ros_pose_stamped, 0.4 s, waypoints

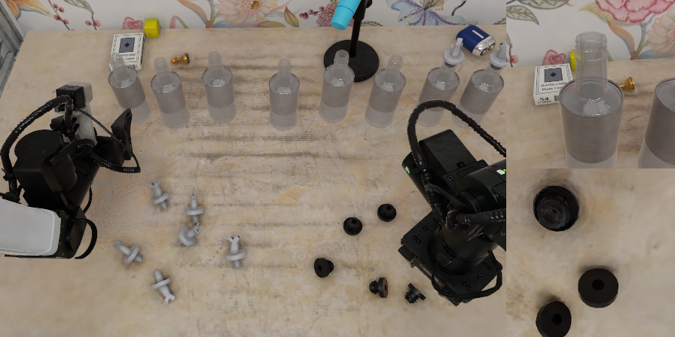R 204 -209 83, 1 1 -100, -76 -65 -1, 45. L 464 284 109, 98 -12 -17, -12 -99 0, 70. Camera -8 0 705, 52 5 -85, 3 -100 -4
right_pose: {position: {x: 0.2039, y: -0.2087, z: 0.0828}, orientation: {x: -0.909, y: 0.417, z: -0.005, w: 0.006}}
right_gripper: {position: 0.0453}
left_pose: {position: {x: 0.4640, y: 0.2839, z: 0.1091}, orientation: {x: 0.762, y: -0.046, z: 0.645, w: 0.038}}
left_gripper: {position: 0.0700}

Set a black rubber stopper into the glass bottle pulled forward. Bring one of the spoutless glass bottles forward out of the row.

right_pose: {position: {x: 0.2084, y: -0.2065, z: 0.0732}, orientation: {x: -0.911, y: 0.413, z: -0.011, w: 0.011}}
left_pose: {position: {x: 0.4826, y: 0.2815, z: 0.0889}, orientation: {x: 0.764, y: -0.078, z: 0.637, w: 0.067}}
left_gripper: {position: 0.0701}
